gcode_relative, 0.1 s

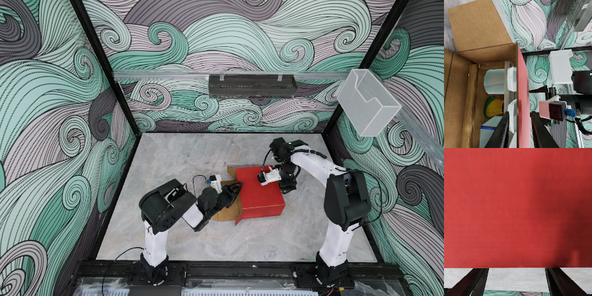R 335 -195 98, 1 -5 -100, 99 10 0, 69. L 317 -3 107, 68 -72 -16, 2 -20 98, 28. Camera -122 68 884, 65 1 -76, 1 -100 0

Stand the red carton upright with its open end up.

T1 G91 G1 X0.0 Y0.0 Z0.0 A0.0 B0.0 C0.0 S70.2
T2 G91 G1 X0.0 Y0.0 Z0.0 A0.0 B0.0 C0.0 S28.0
